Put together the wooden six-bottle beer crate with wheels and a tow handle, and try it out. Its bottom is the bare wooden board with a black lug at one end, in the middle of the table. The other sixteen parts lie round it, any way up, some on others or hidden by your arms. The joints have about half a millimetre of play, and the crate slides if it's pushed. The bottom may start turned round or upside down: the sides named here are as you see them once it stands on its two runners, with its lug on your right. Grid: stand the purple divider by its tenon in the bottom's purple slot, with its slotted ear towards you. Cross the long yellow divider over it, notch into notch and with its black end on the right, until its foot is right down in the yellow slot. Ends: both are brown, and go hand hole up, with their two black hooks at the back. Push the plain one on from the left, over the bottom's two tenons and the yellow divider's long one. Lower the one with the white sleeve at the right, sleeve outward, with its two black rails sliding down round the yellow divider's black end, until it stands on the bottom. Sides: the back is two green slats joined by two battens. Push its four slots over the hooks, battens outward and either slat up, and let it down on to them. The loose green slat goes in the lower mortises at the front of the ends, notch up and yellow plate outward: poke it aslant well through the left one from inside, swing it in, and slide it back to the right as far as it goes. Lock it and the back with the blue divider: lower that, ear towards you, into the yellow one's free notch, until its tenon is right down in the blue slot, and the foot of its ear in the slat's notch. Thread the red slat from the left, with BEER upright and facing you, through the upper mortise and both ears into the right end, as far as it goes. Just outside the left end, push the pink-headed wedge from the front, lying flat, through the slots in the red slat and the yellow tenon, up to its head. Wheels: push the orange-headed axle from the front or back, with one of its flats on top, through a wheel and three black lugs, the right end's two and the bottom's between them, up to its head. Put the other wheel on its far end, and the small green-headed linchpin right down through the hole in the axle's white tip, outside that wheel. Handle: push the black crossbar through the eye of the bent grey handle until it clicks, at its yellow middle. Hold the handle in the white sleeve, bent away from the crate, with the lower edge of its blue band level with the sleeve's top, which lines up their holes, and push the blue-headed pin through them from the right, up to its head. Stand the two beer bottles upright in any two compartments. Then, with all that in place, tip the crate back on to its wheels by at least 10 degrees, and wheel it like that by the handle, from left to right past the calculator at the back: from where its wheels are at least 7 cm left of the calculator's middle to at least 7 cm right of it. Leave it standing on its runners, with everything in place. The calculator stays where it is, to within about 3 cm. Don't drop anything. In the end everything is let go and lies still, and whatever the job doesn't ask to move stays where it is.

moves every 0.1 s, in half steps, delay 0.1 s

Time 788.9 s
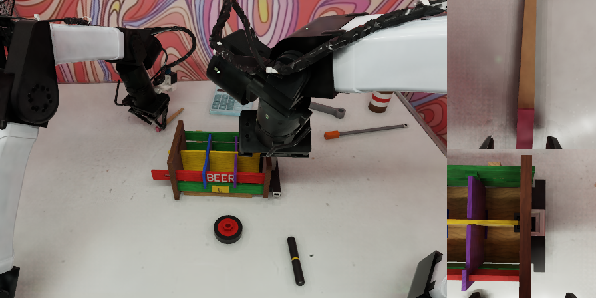C543 R519588346503587549600500494055 L454618407510597520588501452037

L506528490
L504522489
L504516489
L504516489
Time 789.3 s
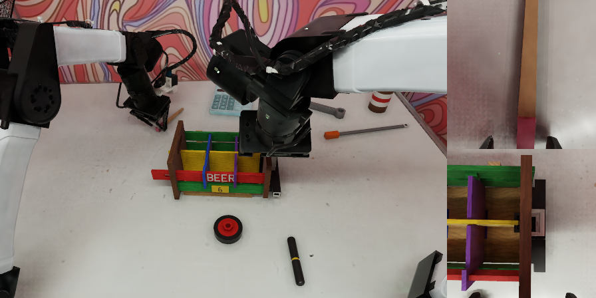C543 R519588346503587549600500494055 L455620407510597520588501452037

L502514489
L502512492
L500506496
L500506496
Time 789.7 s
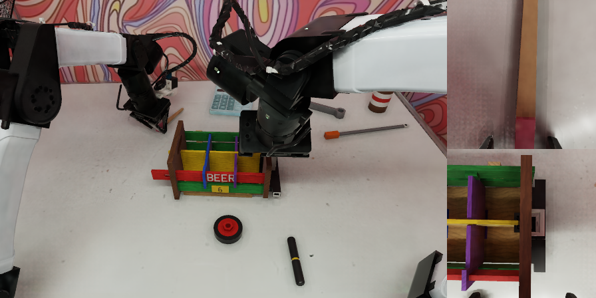C543 R519588346503587549600500494055 L454621406510598519588500452037

L500504496
L500504496
L500506496
L500506496
L500504496
L500506496
L500504496
L500504496
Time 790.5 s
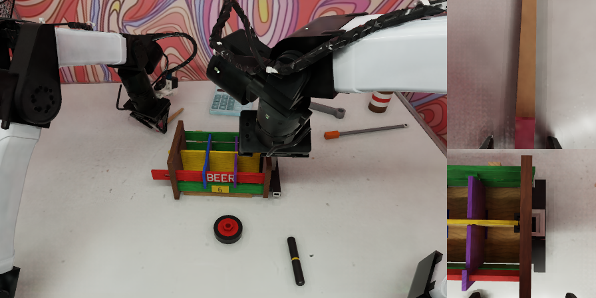C543 R519588346503587549600500494055 L454621406510598519587500452037

L500504496499500502462
L500504496499500502462
L499500495499498502484
L499502495498498503490
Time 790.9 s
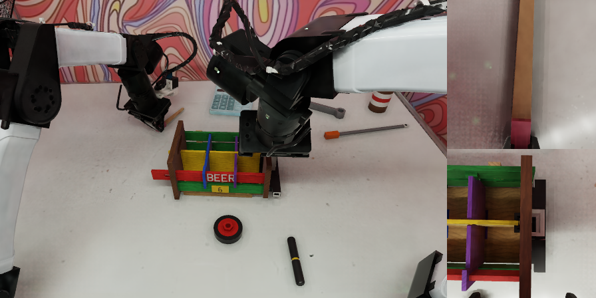C543 R519588346503587549600500494055 L455621406511598519587499451011

L499502495498498503490
L499500495498498503490
L499500495
L499500495
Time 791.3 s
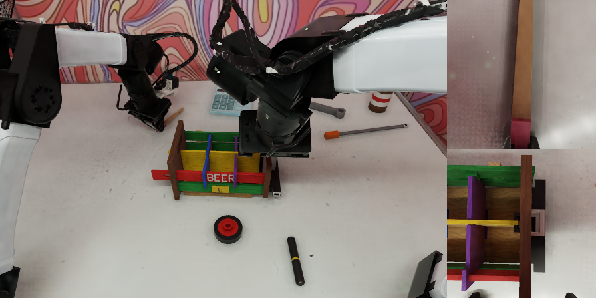C543 R519588346503587549600500494055 L455621406511598519587500451011

L499500495
L498500496
L498500496
hold
L499470497500500500490
L501442498
L505412496503500499490
L509386501509500496490
L513372501515498495490
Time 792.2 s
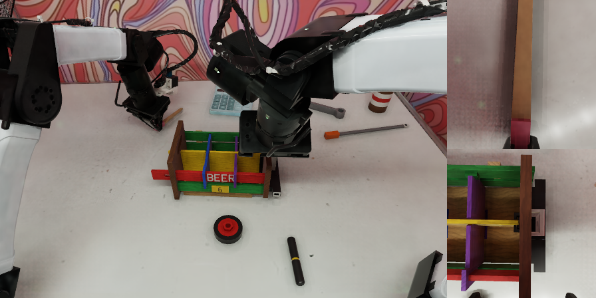C543 R519588346503587549600500494055 L455618405509598516587500451011

L511382502515498495490
L515368497518496492490
L521362491521494491490
L528356484522494490490
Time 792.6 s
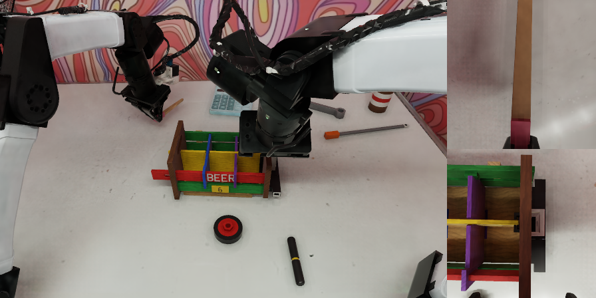C543 R519588346503587549600500494055 L456609403509598517587500451011

L525370489519494490490
L528374484519492490490
L528380475518490489490
L532378461517488491490
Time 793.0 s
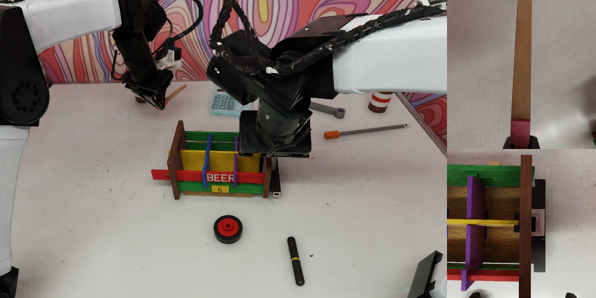C543 R519588346503587549600500494055 L461598399511597520588500452011

L528388468517490491490
L528392461515488490490
L526398455513486489490
L531394446513486489490
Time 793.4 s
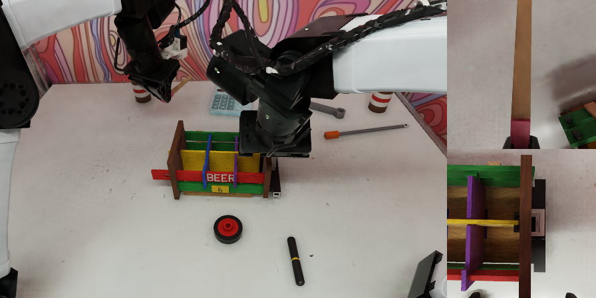C543 R519588346503587549600500494055 L466589393511597523589500454011

L523406456513488489490
L523412449513488489490
L518420441511486490490
L521418431509484492490
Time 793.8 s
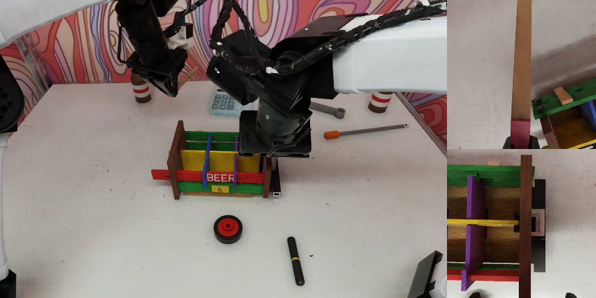C543 R519588346503587549600500494055 L472581385513596525590499456011

L517422447511486490490
L515426442511486490490
L510434434509484489490
L510432423508482491490
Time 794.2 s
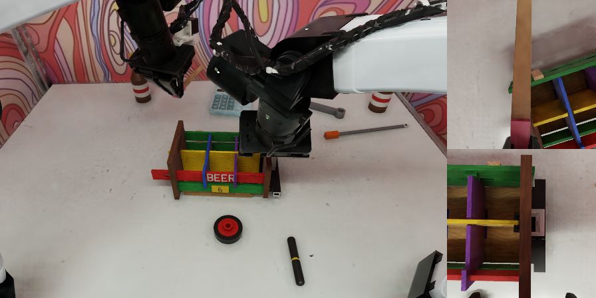C543 R519588346503587549600500494055 L476575375513596525591498460011

L509434441509484489490
L507438437510484487490
L499450430509482489490
L497452417508480491490
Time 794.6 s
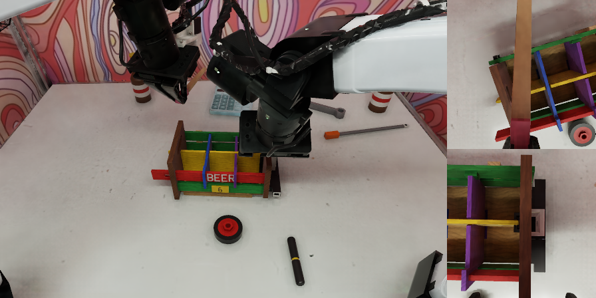C543 R519588346503587549600500494055 L479572363513596525593497464011

L501448438510484487490
L499454439510482487490
L490466434507480488490
L487474423506478490490
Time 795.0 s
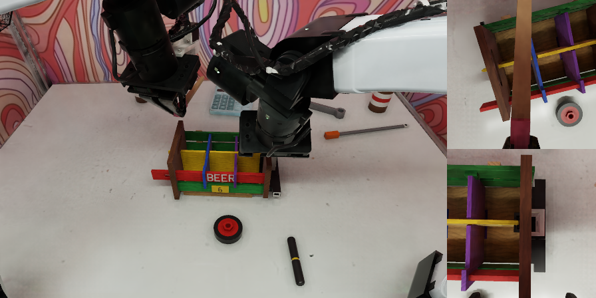C543 R519588346503587549600500494055 L480570351513596525595496468011

L493468440509482489490
L488474445510482487490
L480486442509480489490
L475498432506480490490
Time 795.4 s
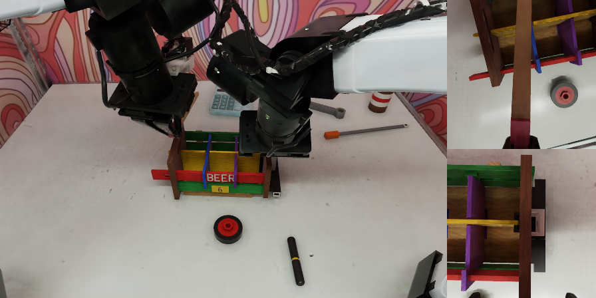C543 R519588346503587549600500494055 L479572339511596525596496473011

L485486450510482487490
L486494460510482487490
L483506462510480487490
L475522451506480490490
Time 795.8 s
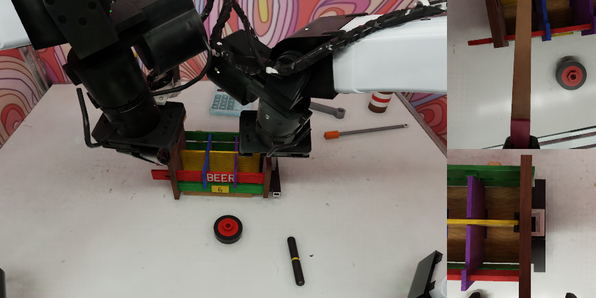C543 R519588346503587549600500494055 L476576328509596525598497478011

L483508465507484488490
R492496498505492503470 L487510474510484487490
R485490494510484506470 L488522477509484489490
R487488495510484506484 L490516481508486491490
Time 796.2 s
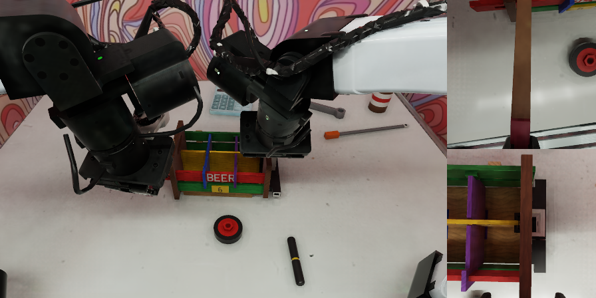C543 R519589346502587549600500494034 L472584320507597524599498483011

R475480492516474509500 L494508490509488489490
R464478491522466510500 L500498500510488487490
R457482487525460512500 L498502499509490489490
R451480488529456514500 L498504499508492491490
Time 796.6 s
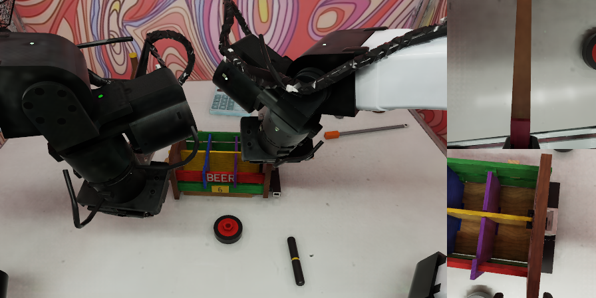C543 R517588344493584555600504506025 L470590316505597524599499486011

R449478491530456515500 L500504500506492490490
R447480492532454516500 L500504500506494490490
R442480492531452518500 L502502501506494490490
R439482490532450521500 L502504501508494491490
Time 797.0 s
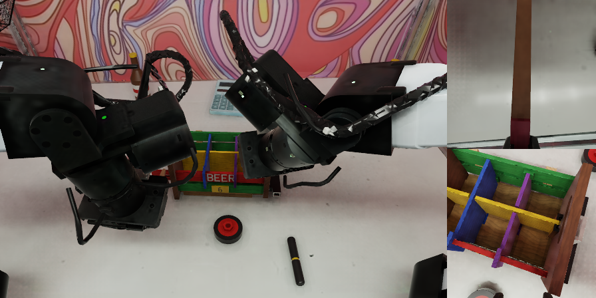C543 R513588341478575562596506527025 L468595315503597524599500488011

R433482489531448523500 L503506502507494492490
R430484485531448523500 L503506502507494492490
R429484487533448524500 L504508505505494491490
R430484485533448524500 L506510506504496493490
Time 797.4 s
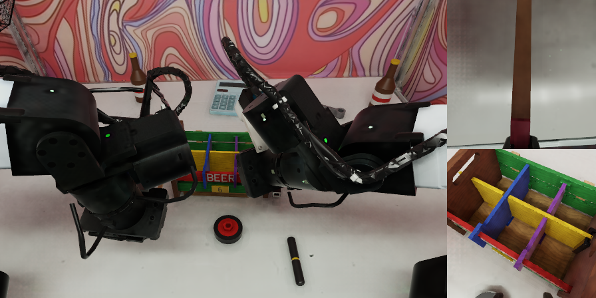C543 R508591339461566564588507547025 L468599314502597523599501489011

R430484485534448525500 L507512508506496494490
R431480483533448526500 L509512508506496494490
R442472489527458525500 L509506508505496496490
R446470489525462524500 L508500514505496496490
